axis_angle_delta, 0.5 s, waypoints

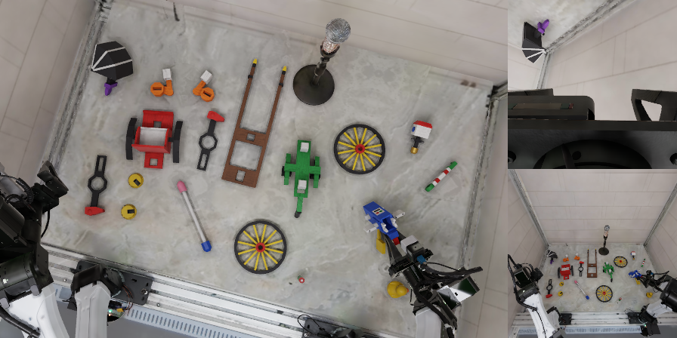R 293 -354 85, 72 60 -35, -65 76 -1, 22. L 217 465 267, 65 47 -60, -66 74 -14, 90. Camera 236 -15 1139, 13 3 -99, 24 -97 0

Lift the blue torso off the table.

right position: 0.1 0.0 -1.1; rotation: 0.02 0.67 -0.75 0.7; gripper: 0.8
left position: 0.0 0.0 0.0; rotation: 0.42 -0.12 -0.90 0.4
